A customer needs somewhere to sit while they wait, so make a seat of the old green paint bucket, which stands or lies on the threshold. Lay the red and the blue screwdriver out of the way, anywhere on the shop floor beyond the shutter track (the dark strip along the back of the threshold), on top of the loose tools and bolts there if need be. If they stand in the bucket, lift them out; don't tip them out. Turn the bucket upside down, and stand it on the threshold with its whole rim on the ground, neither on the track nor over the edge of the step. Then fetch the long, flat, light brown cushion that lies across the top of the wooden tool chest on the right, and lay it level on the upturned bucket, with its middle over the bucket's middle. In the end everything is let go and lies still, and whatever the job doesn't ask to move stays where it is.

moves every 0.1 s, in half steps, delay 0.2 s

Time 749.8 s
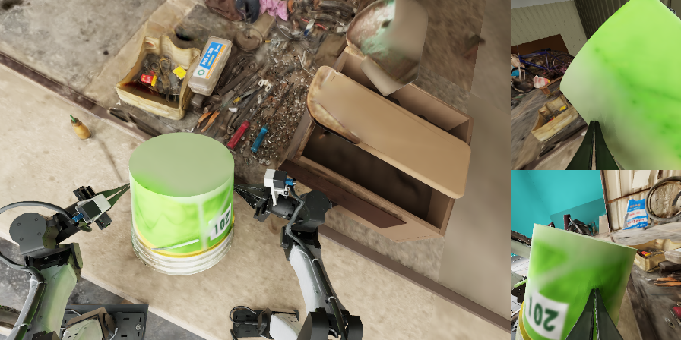C566 R525666301406502533533523592000 L466669299579499561558533426000

R482540396484480503500 L542524397481528488500
R486544392486484503500 L538528393479526488500
R487548396490488503500 L538532395475530488500
R488546409492490503500 L537528403477534490500
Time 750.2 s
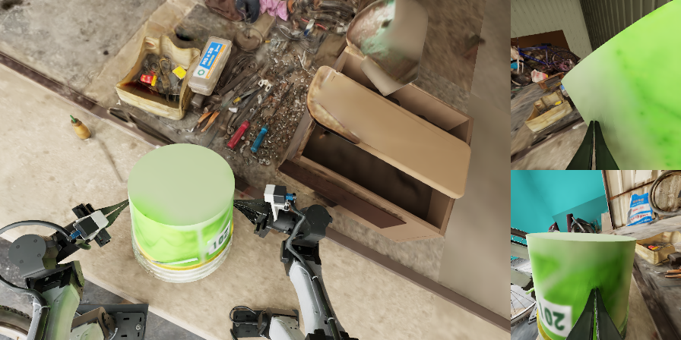C566 R526669290405503531530529591000 L466672288577499563562524425000

R486538430494492501500 L538520419485536493500
R487532443492494501500 L537514427490532495500
R487528449494494501500 L536504433496528498500
R488524451498492502500 L536494437504526500500
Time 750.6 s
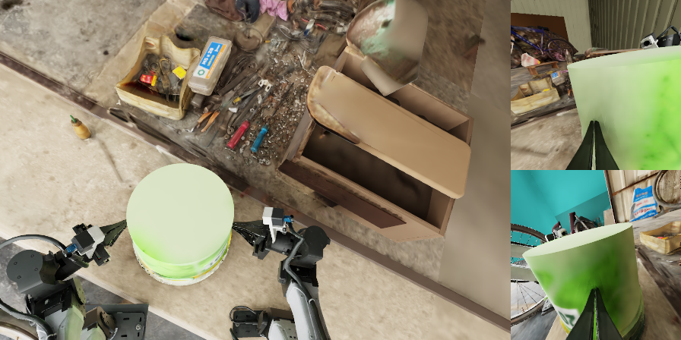C566 R526675279405503530529533590000 L466677279578502563563507422000

R488522453498490502500 L533488443508526501500
R486520457498486502500 L530484455512528501500
R486524457494488503500 L530484455512528499500
R484528454494488503500 L530484457510526497500
